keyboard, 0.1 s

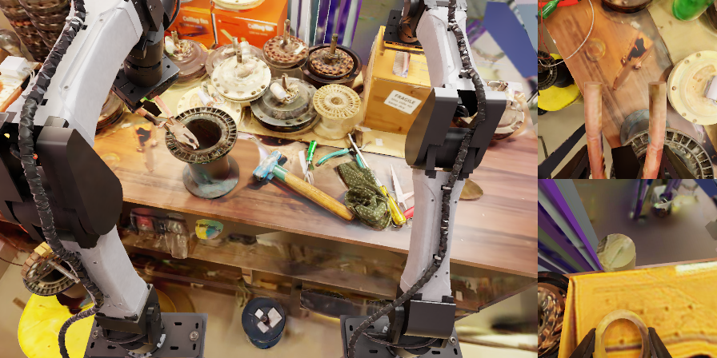R 321 496 733, 19 70 69, 96 0 -26, 40. L -227 451 473, -30 92 25, 62 -1 78, 55. Camera 686, 0 84 55, 100 -1 0

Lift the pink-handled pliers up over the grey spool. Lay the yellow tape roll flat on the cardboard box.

R> f2 x40 L> x41
